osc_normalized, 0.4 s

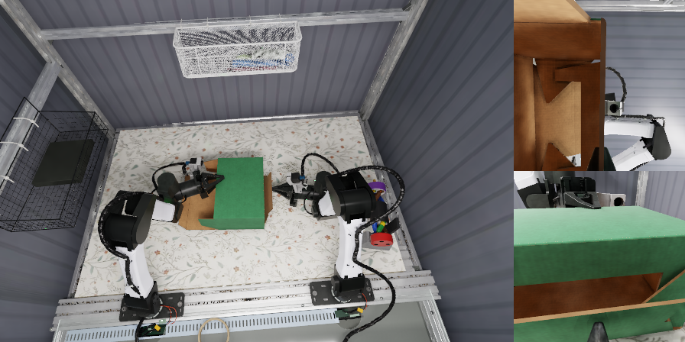R 356 -120 68, 21 98 -4, 98 -21 0, 0. L 388 69 122, 29 -96 -1, 0 -1 100, 3. Camera -87 -37 962, 51 -2 -86, -7 -100 -1

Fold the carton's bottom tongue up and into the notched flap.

[-0.011, 0.091, 0.023, -0.001, 0.000, 0.012, 1.00, -0.015, -0.016, -0.006, 0.000, 0.011, -0.011, 1.00]
